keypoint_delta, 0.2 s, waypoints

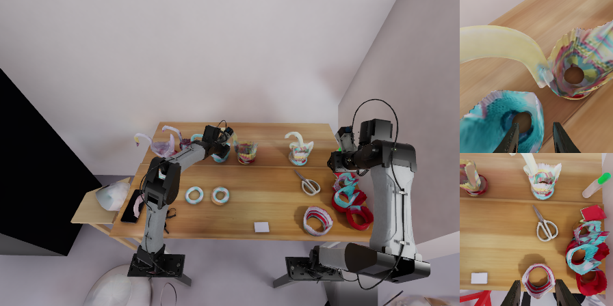R 379 549 396, -1 86 51, 100 0 2, 36. L -17 763 652, 44 69 58, 75 9 -66, 36. Camera 881, 0 78 63, 100 -1 0

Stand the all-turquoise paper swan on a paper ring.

R500500500495500500504500500 L507539509499508487493510494
